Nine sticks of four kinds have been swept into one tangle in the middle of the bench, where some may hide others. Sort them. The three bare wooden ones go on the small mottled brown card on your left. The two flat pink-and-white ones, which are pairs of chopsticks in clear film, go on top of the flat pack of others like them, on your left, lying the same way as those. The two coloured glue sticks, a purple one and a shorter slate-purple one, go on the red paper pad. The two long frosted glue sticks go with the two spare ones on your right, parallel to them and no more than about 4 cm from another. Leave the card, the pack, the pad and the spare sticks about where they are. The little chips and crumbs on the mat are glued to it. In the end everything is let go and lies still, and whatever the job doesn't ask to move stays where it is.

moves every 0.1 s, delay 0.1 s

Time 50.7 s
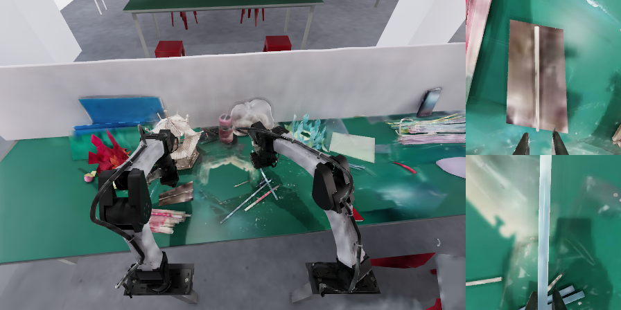C551 R522694384493597523596500528010 L431691360498600498468501595016

R496491501501499503500
R497491501501499503500
R497491501
R498491501
R498491501
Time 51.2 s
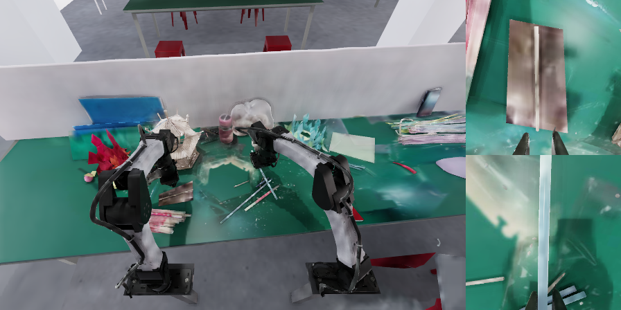C551 R521694384492597523596501528010 L431691360498600498468501595016

R498491501
R498491501
R498491502
R498491501
R498491502
R499492502
R499491502
R505492503502497501500
R511492504502496500500
R525492506503491499500
R538492509503488498500
R542491508503489498500
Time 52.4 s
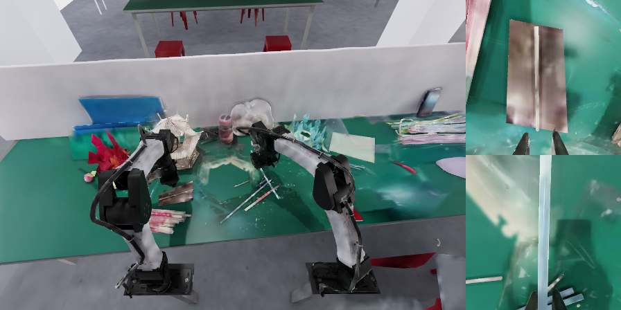C551 R522694385491597523595501532010 L431691360498600498468501595016

R543489509504487498500 L501501500500501500500
R542489507504485497500 L503501500500503500500
R545490507504483497500 L504501500500504500500
R537491506504486498500 L504501499500504500500
R538492505504485498500 L508501499500507501500
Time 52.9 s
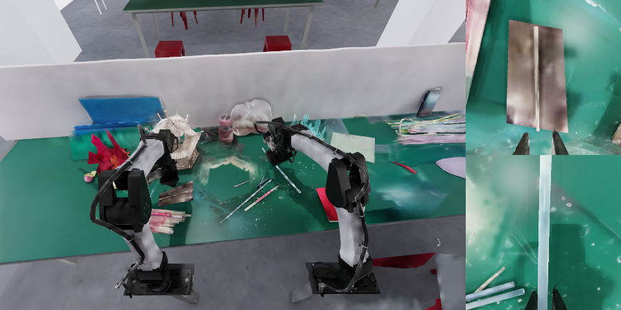C551 R540694389492597525589496545010 L431691360498600498469501595016

R538492505504484498500 L512501499500510501500
R544492506504483498500 L516501498500513501500
R537492505504486498500 L513501498500511500500
R536492504504485498500 L514501498500513501505
R536492504504484498500 L517501497500515501505
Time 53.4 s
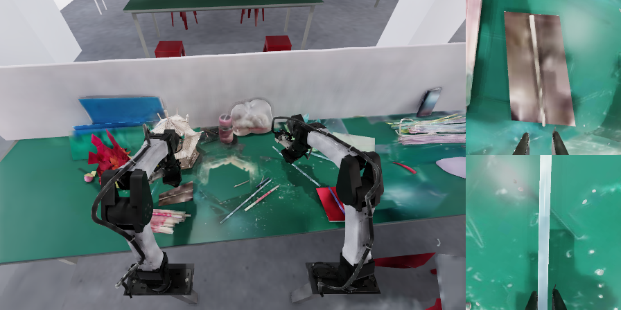C551 R554694393492596526582492556010 L434691360497600498478501598016

R542492505505483499500 L521502497500518501500
R537492504505486499500 L517502497500515501500
R536491503505485499500 L516502496499515501500
R536491503505483499500 L516502496499516501500
R541492505505482499500 L519502496500518502500
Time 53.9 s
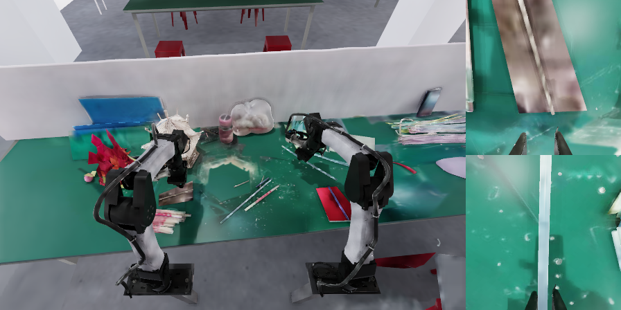C551 R570694396490595528571487569010 L440690359496600499497501600020

R535492504505486499500 L516502497500515501500
R534492506506485499500 L516502497500515501507
R534493508506484500500 L517502497500516501507
R540494510507482500500 L520503497500518502500
R534494510506486500500 L516503497500515501500
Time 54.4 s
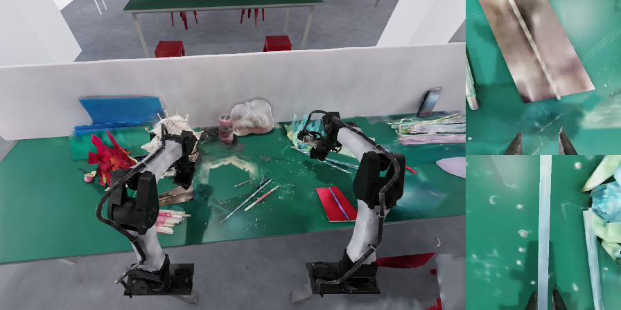C551 R585693398487594530559483579010 L447690358494600499515501599026

R532504510505485500500 L518503498500517502500
R532514509504484500500 L522503498501521502500
R526515506502487501500 L521503499501519501500
R520520505502490501500 L523504499501521501500
R512523506503492501500 L525504499501523502500
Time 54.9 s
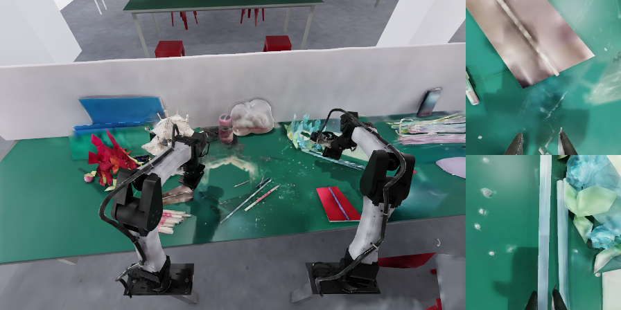C551 R599695401484593533547478586010 L454690357493600501536502593026

R506530505503494502500 L531504499501527502500
R504539497499496502500 L532504500501529502500
R503543490496498503500 L531505501501529502500
R502540490495499503500 L531508500501530503500
R502530491496499503500 L532510499500530503500
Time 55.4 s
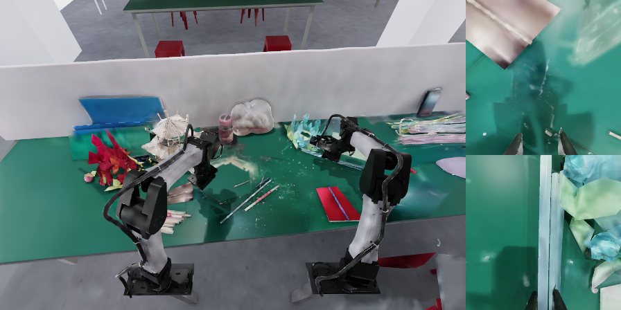C551 R600703405483591537542472587010 L465689356493600506564500577026

R503522492497500503500 L532510499500530503500
R503517492497500503500 L531509499501530502500
R503515491497500503500 L531509499501530502500
R503515491497500502500 L531509498501530503500
R503515491497500502500 L532510499501530503500
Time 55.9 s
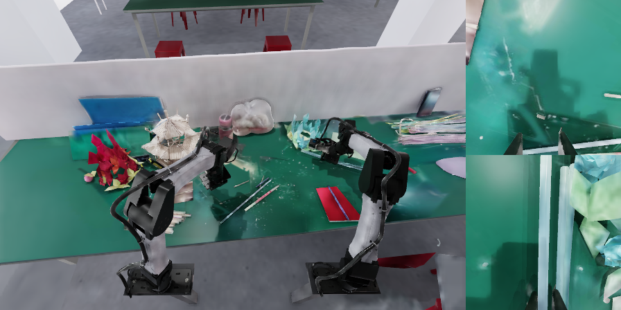C551 R600706404483591537542473587010 L476690356495599511587499549026

R503514492497500502500 L533510499501530503500
R503513492497500502500 L532509499501530502500
R503513493497500502500 L533509498501530502500
R503513493497500502500 L533509498501530502500
R503513493497500502500 L534510498501531502500
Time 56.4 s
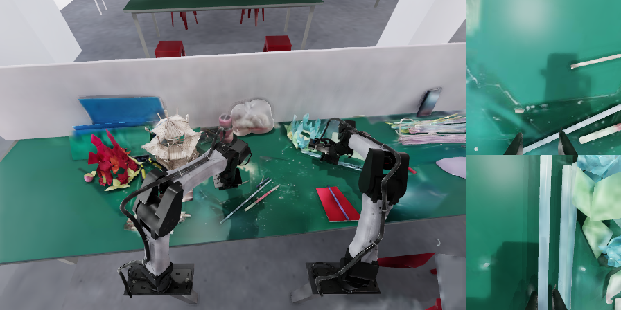C551 R600706404482591536542473587010 L488690355498599515599500515026

R503512493497500502500 L534511497501531501500
R503512493497500502500 L534511497501531501500
R503511493498499502500 L534510495500531501500
R502510494 L535510495500531500500
R502510493498500502500 L536511494500531500500
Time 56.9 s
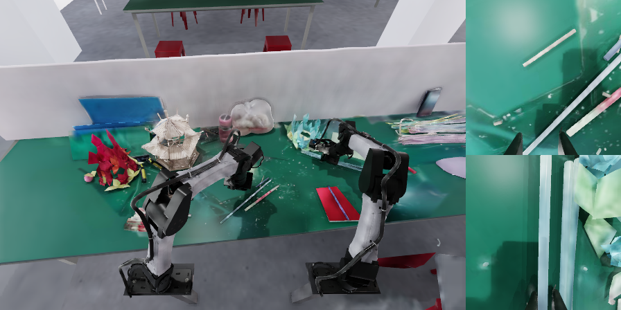C551 R600707404482592536542474587010 L498690355502598518598501482026

R502509494 L537511494499531500500
R502509494 L537512493499531499500
R502508495 L537512493499532499500
R502508495 L537512492499532499500
R502508495 L537513492499531499500
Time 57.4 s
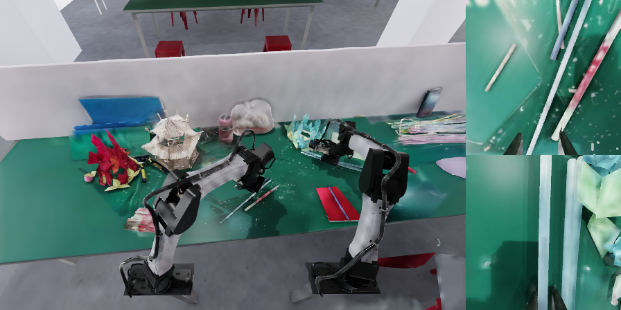C551 R600707404482592536542474587010 L510690355510598519584502446026

R502508495 L536515492499530499500
R502508495 L527515492498522499500
R502508495 L521519492498517499500
R502508495 L518522493498514499500
R501507496 L517523493497512499500
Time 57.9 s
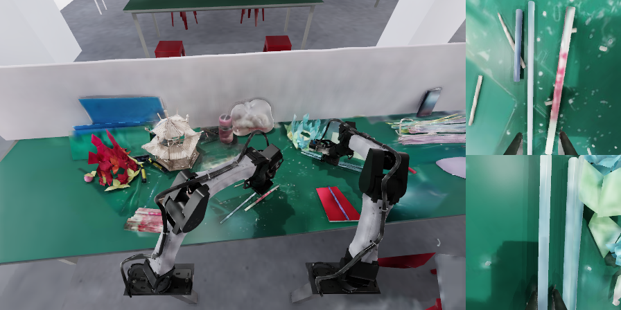C551 R601708403482592535542475587010 L519692355515597517567503425026

R500505497 L513526491496509500500
R500505498 L511524491496507500500
R500505498 L509523491497505500500
R500504498 L507525490496504500500
R500504498 L505526489495504501500
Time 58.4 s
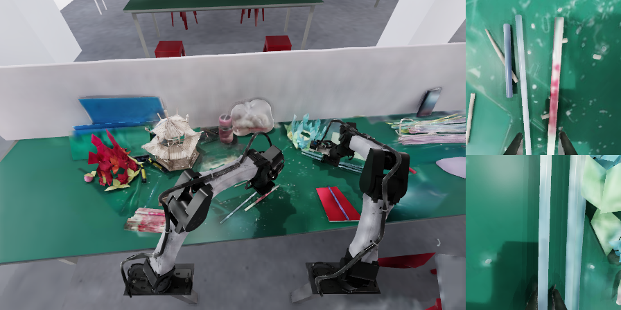C551 R601708403481592535542475587010 L522694356518597518562503421026

R499505498 L502529487494504502500
R500505498 L501529487495503502500
R500505498 L501528487495503502500
R499505498 L500525486494503503500
R500505497 L501522487495503502500
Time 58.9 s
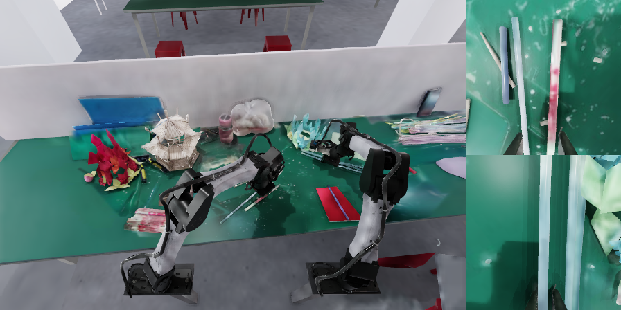C551 R601708403481592535542475587010 L522696356519597518561503421026

R500504498 L502522488495503502500
R500505497 L502522487495503502500
R500505497 L502522488495503502500
R500504497 L502521488495503502500
R500504497 L502522488495503502500
R500505497 L502522488495503502500
R500504497 L502521488495503502500
R500504497 L502522488495503502500
R500505497 L502522488495503502500
R500505497 L502521488495503502500
R500504497 L502521488495503502500
R500504497 L502522488495503502500
R500505497 L502522488495503502500
R500505497 L502522488495503502500
R500505497 L502522488495503502500
R500504497 L502522488495503502500
R500505497 L501519488495503502500
R500505497 L501511492497502501500
R500505497 L501503497
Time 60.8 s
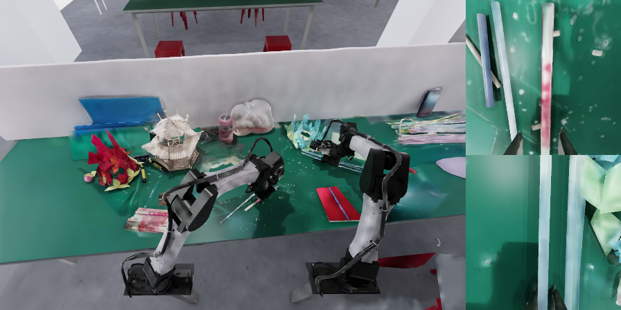C551 R601708403481591536542475587010 L523701354517598514560501420026

R500504497
R500504497
R500504497
R500504497
R500505497
R500504498
R500504498
R500504498 L501507500
R500504498 L502514500
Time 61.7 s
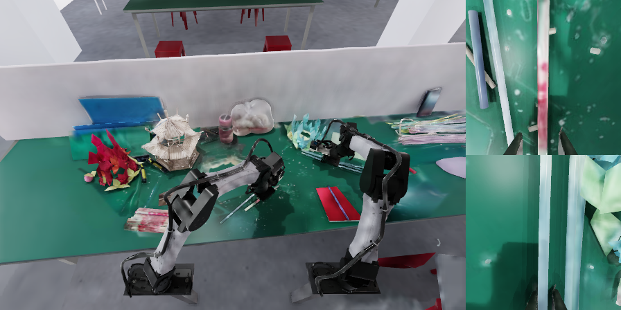C551 R601708403480591536542475587010 L523702353518598513559500419026

R500504498 L501518499
R500504498 L499520498
R500504498 L496521496
R500504497 L495519495
R500504498 L494516495
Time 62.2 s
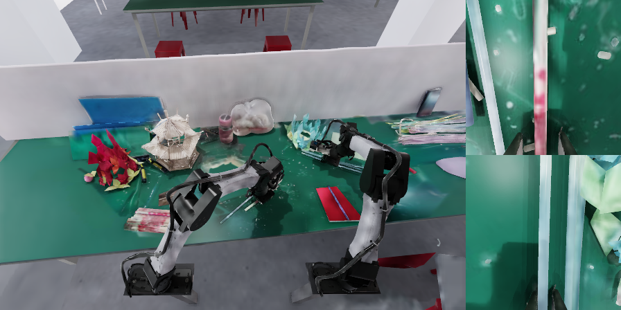C551 R601708403480591536542475587010 L524707353519597514559500419026

R500504497 L493515495
R500504498498500500514 L492515494498499503495
R500504498498500500513 L492515494497499504495
R499505497498500500508 L492515494497499504491
R498505496 L491515495497499504491
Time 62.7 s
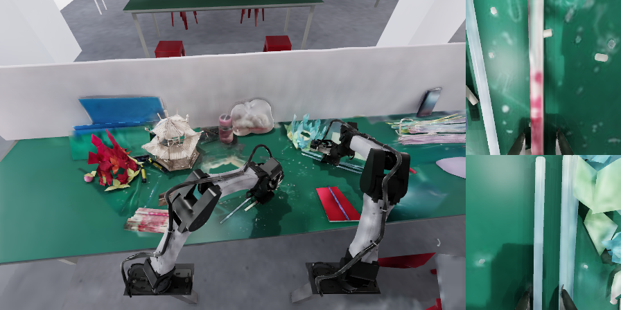C551 R601708404481591537542474587022 L524708353522597514558499419021

R498506495497500500500 L491514496498499505491
R498506494497500500500 L490514497498498505493
R498506494497500500500 L489514499499498505495
R498506494497500500500 L488514500499498505495
R498506494497499500500 L488514500499498506495
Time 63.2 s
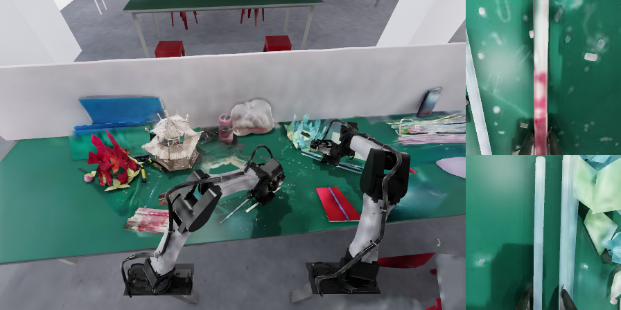C551 R601708404481591537542474587022 L525708352523596513557498418010

R498506494497500500500 L488514500499498506495
R498501497497500500500 L491509502499498506506
R499496499497500500500 L494504505499498506500
R499482504 L498489508499498505500
R500469509 L501474511500498504500
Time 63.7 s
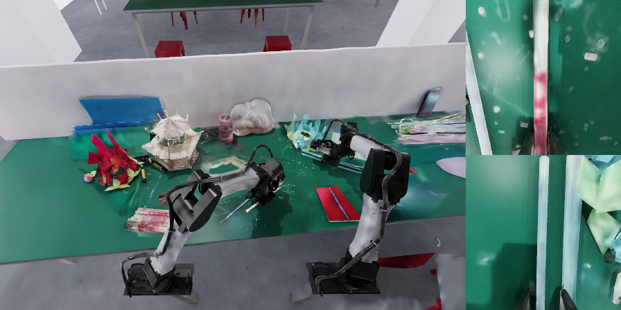C551 R601708403480592535542476587022 L525708352521597512557497418010

R502456514 L502462511502498502500
R502446516505500498500 L505452514504498499500
R501452514506500498500 L504458513504498499500
R501459513506500498500 L504465512505498498500
R500469510505500498500 L502477511504498498500
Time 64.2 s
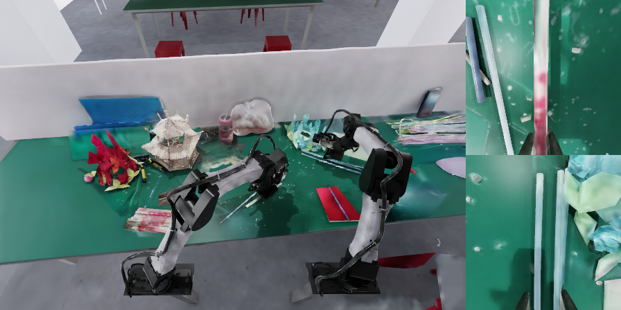C551 R601698403479593530542481588022 L525697352517598509558497418010

R501474510506500498500 L500484510504498499500
R500478509505500498500 L500486509504498499500
R500480508505500498500 L501486509504498499500
R500479509505500498500 L500486510504498499500
R500479508505500498500 L500486510504498499500
R500479509505500498500 L501486509504498499500
R500479509505500498500 L501486509504498499500
R500479509505500498500 L501486509504498499500
R500479509505500498500 L500486509504498499500
R500479509505500498500 L500486509504498499500
R500483507504500498500 L500489508503498499500
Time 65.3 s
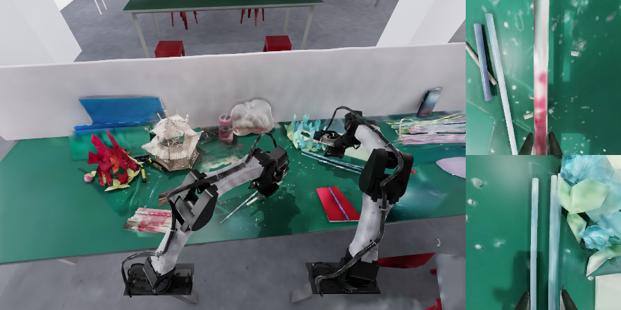C551 R601695403479593531542480588022 L525695352517598510558498418010

R500488503503500498500 L500490507502498499500
R501491501 L500490507502498499500
R500492501 L501491506502498499500
R500492501 L500492505
R500492501 L500493505
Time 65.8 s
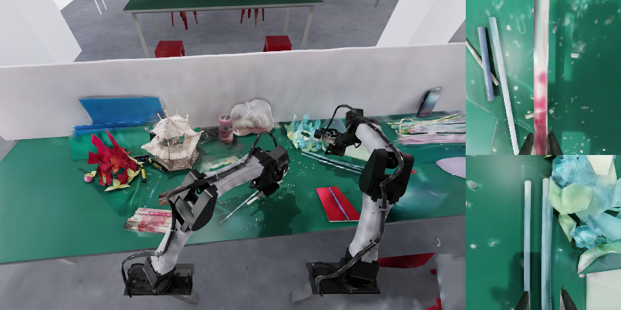C551 R602693405480592533542478588022 L525694353517598510558498418010

R500492501 L500493506
R500492501 L500493506
R500492501 L500493506
R499492501 L500493505
R499492501 L500493505
R499493501 L500494505
R499495501 L499494506
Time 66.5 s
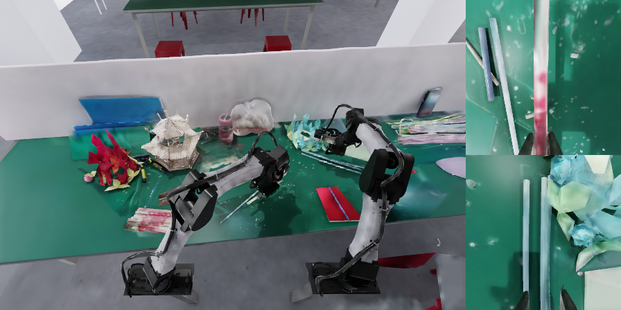C551 R602693405481592533542477588022 L526694353517598510558498418010

R499495501 L499493506
R499495501 L500493505
R499495501 L494494504502500499500
R499495501 L488493503
R494495498501498500500 L474494498502503499500
R490496496500496500500 L461489496502505499500
R488497495500496500500 L462483498503506498500
R481502489498493499500 L462482498503507497500
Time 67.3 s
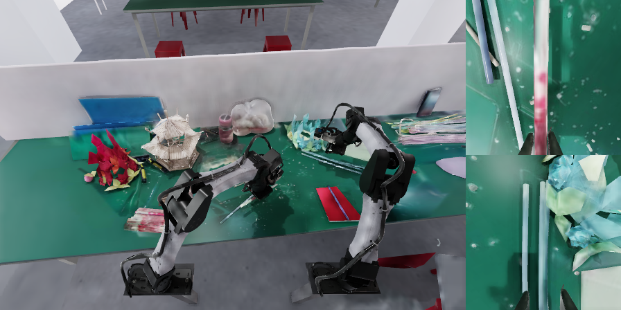C551 R601690405481592535541475588022 L518696351515598509555499417010

R475506483496491499500 L461486495502508497500
R470508479495489498500 L456490492501509498500
R476509482495490498500 L467490495501508497500
R474509479495489498500 L467490494501508497500
R470511475494488497500 L465491492501509497500
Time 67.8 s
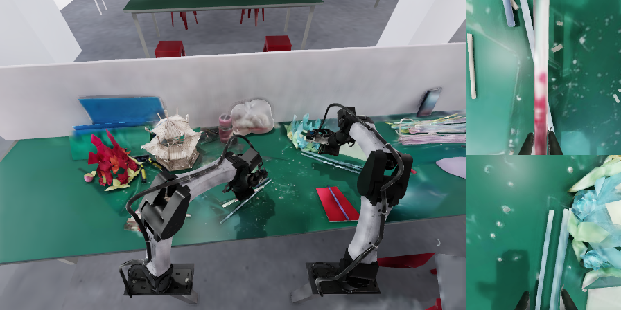C551 R591689401479593532530475592022 L502694348516598509548500412010

R463511472493485496500 L458492490501509497500
R470509477494488497500 L468491494502508497500
R471509476494488497500 L468491494502509497500
R471510474494487496500 L465493492501509497500
R467511471494486495500 L458494490501510497500
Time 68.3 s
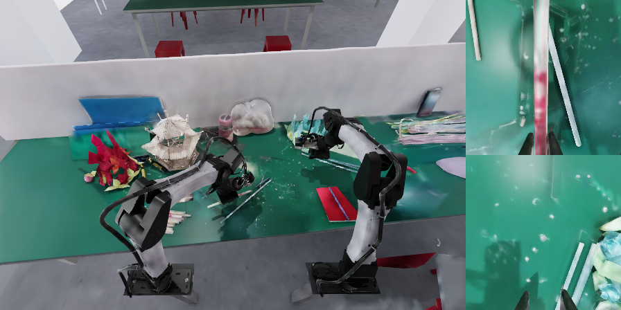C551 R578689394478594525514478597022 L488693345518598507540499408010

R471510476495488496500 L468493492501508497500
R472510475495488496500 L469494491501509498500
R472511474494488495500 L465496488500510498500
R467511471494486495500 L457497486500510498500
R473511475494488496500 L467496489501509498500
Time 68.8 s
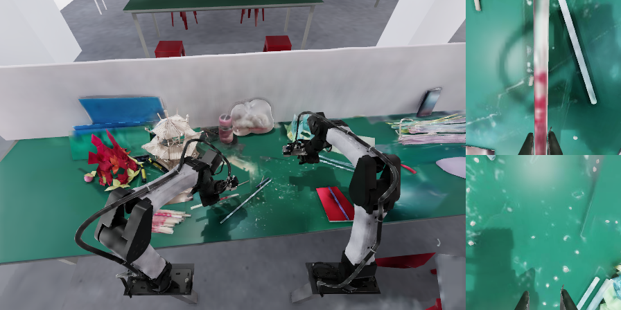C551 R566689388479596519498480598022 L475692342519598505533499405010

R474511475495488495500 L468496489501510498500
R474511474495488495500 L465497487500511498500
R469511471495486494500 L458498485500511498500
R475510475495489495500 L470497489501510498500
R475510475495489494500 L471497488501511497500
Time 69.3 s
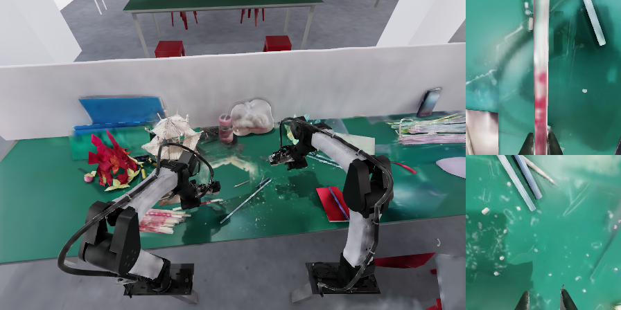C551 R550690379481597513477482596022 L457692338519598503523499403010

R475510474495489494500 L467498487500511497500
R469510473496487493500 L460498485500511498500
R476510478496489494500 L471498488501511498500
R476509479497489494500 L472498488502512497500
R474509480497488494500 L468499487501512497500
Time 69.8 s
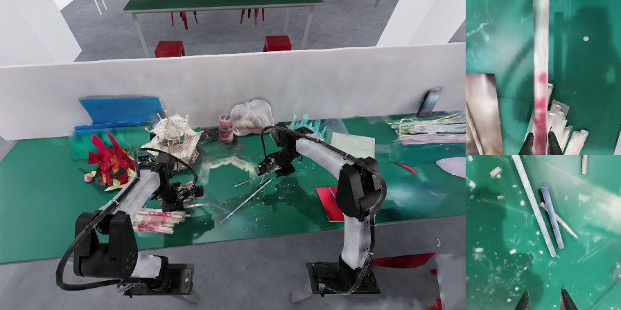C551 R537690370485598508461487591022 L443691335520598501514498401010

R469509479497487493500 L461499485501512498500
R473509484498489495500 L472499488502511498500
R473514485498489494500 L474501488502511498500
R473520483497489492500 L471504487501511498500
R468522481496487491500 L467506486500511498500
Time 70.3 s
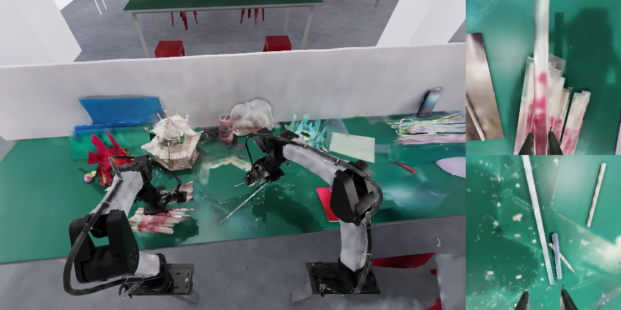C551 R524688363488599507447487584022 L428691332521598500505499400010

R470528482496488492500 L473514487500511498500
R477531486497490493500 L480519488499510498500
R487530491497494493500 L487519489499507499500
R494529496497496494500 L493519493499505499500
R498528499498498496500 L497518494499503499500
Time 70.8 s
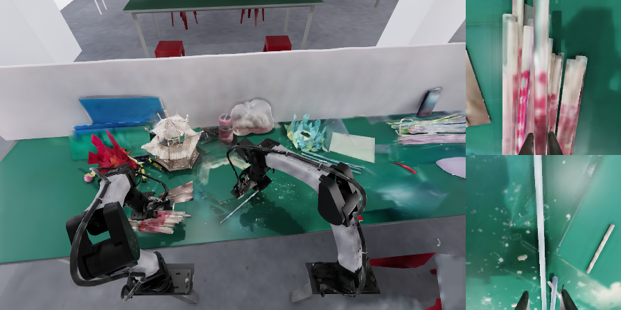C551 R513693355493600504435492576022 L419696329522598499496500400010

R500528501498499497500 L499518494
R503529497497499496500 L499516493
R506529494495499494500 L499511494
R507530493494499494500 L500510494
R506529493495499494500 L499510495
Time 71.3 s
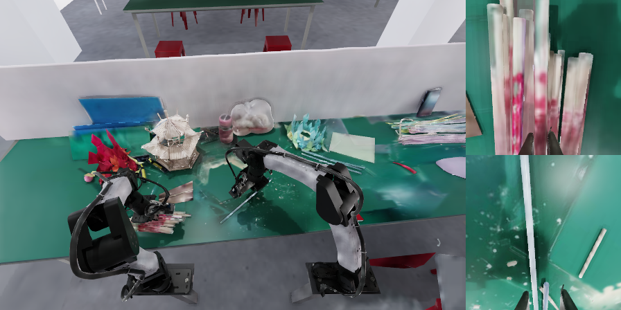C551 R511694357491599507435489575022 L419701329522597498493500400010

R506530493495499494500 L500512494
R506531493495499494500 L500512494
R507530493494499494500 L500509494
R507529492494499494500 L500507494
R507528492494499494500 L500505494
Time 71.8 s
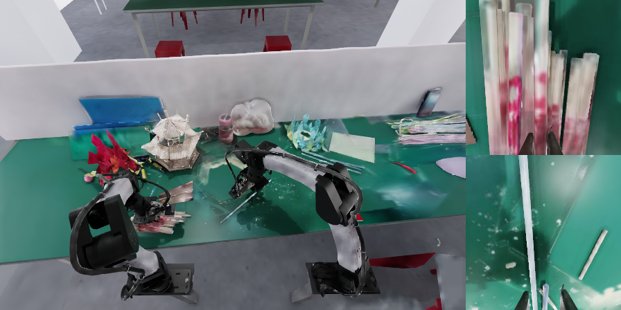C551 R511695357491599507435489575022 L419704329522597498493500400010

R507527492494499494500 L500505494
R507528493494499494500 L499504495
R507527493494499494500 L499504495
R507527493494499494500 L499504495
R506526493495499495500 L499504495
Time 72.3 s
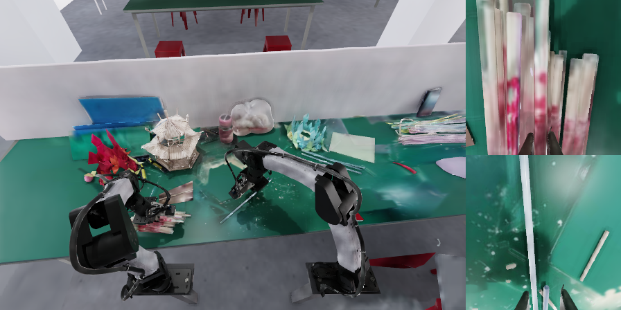C551 R511695357492599507435489575022 L419705329522597498493500400010

R506526493495499495500 L499503495
R507526492495499495500 L499504495
R507526492495499494500 L499503495
R507525493495499495500 L499503495
R506524493495499495500 L499503495
R506524493495499495500 L499503495
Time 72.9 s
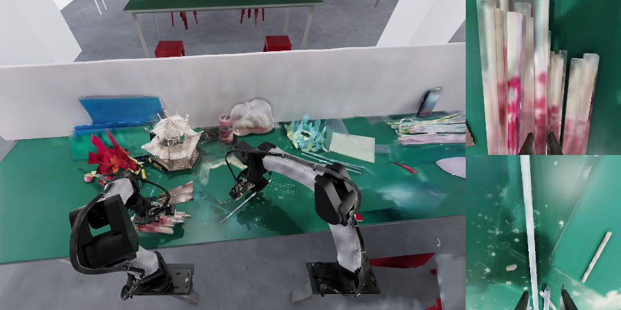C551 R511696357492599507435490575022 L419705329522597498493500400010

R506524493495499495500 L499503495
R506524493495499495500 L500503495
R506524493495499495500 L501503497
R506521494495499495500 L501502497
R504514496497499497500 L501502497
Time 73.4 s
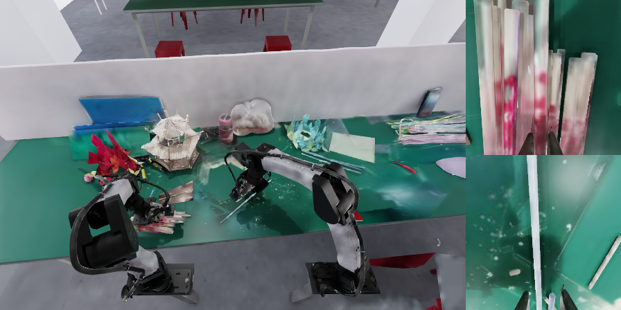C551 R512698356494600505434492575022 L418705328523597498494499400010

R502506498 L501502497
R501502499 L501502497
L501502497
L501502497
L501502498
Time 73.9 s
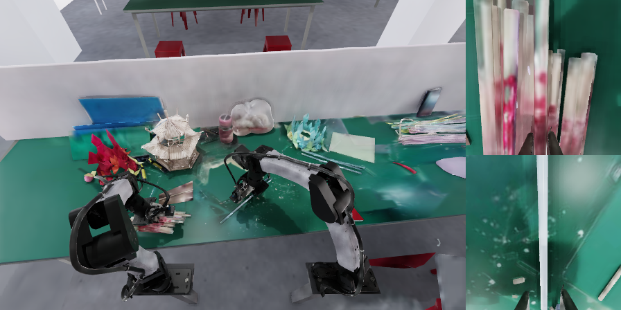C551 R513702355496600502433496575022 L418705328523597498494500400010

L501501498
hold
hold
hold
R500508500
R500515499
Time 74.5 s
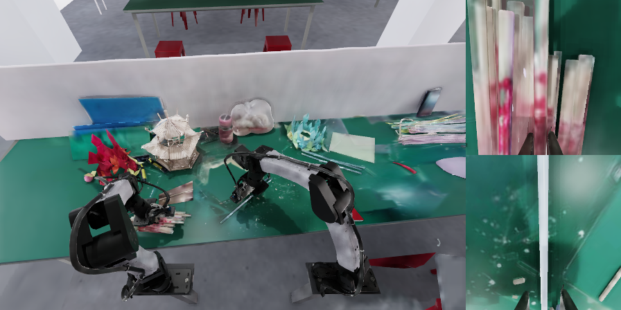C551 R513702355496600503433495574022 L419706327523597498494499400010

R502519498
R503520497
R504519496
R504517495
R504511496499501499495 L499500501500500501514
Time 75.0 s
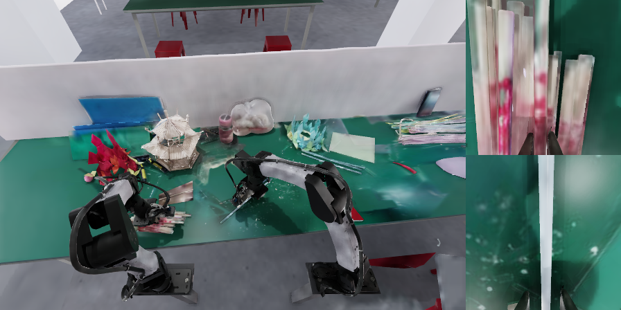C551 R513708355495600503433494574022 L419706327523597497494499400010

R504510496499501498495 L498500501500500501513
R503510496498501498491 L499499502501499500508
R503510497498500498492 L499500505
R503510497498500498493 L499500505
R503510497498500498495 L500500505
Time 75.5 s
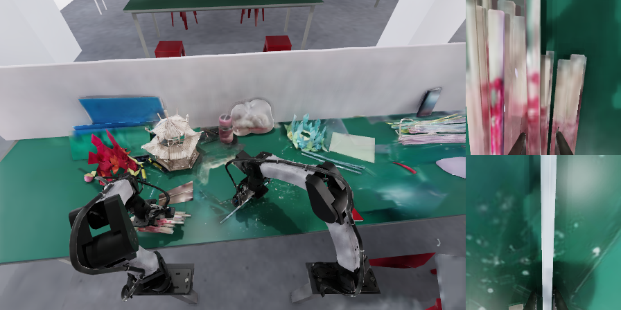C551 R513708355495600504433494574009 L419705326523597495494496400021

R503509497498501498495 L500500505
R504509496498501498495 L500500505
R504509496498501498495 L500500505
R504509496498500498495 L500500505
R504509496498500498506 L500500505
R502504498 L500495507
